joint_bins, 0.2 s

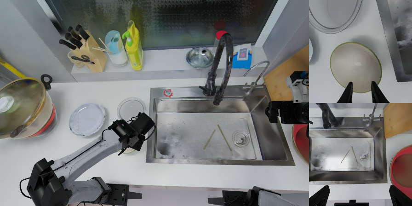R joints -13 76 98 -85 -5 -12, 269 -354 526, 47 -1 -88, 1 -100 2, 95. L joints -41 82 58 -62 -20 -21, 224 193 321, 27 22 -94, -29 -91 -30, 31. Camera -1 0 1068, 48 12 -87, 6 -99 -10

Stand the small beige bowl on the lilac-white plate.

128 128 128 128 128 128 255 119 132 128 130 127 119 86
